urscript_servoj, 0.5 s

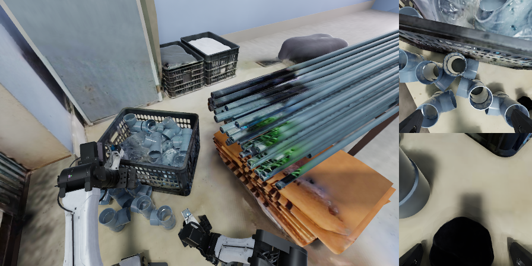R joints 65 77 17 9 23 24, 175 16 18, 59 36 -72, 54 -84 2, 95. L joints 14 76 97 -85 6 11, 268 261 303, 45 1 -89, 3 -100 0, 95. Camera -49 -46 888, 68 1 -73, -2 -100 -3
servoj([1.1424, 1.3453, 0.2971, 0.1484, 0.4013, 0.4259]) # right
rq_move(0) # right
servoj([0.2481, 1.3299, 1.6883, -1.4757, 0.0990, 0.1968]) # left
rq_move(0) # left

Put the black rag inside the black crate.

servoj([1.1334, 1.3628, 0.2974, 0.1984, 0.3742, 0.3953]) # right
